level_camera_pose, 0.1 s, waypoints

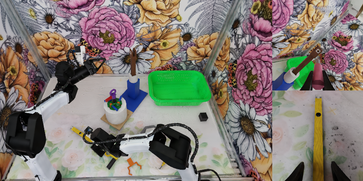R -205 838 350, -58 72 37, 53 0 85, 49. L -158 512 626, 81 -17 57, 29 -71 -64, 16. Camera 876, 0 76 65, 100 0 0
R449709337442572537553500585049 L461628407581483557529429436016

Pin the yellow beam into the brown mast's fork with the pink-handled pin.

R446713340441572537553500585050 L461628406581483556529429436000
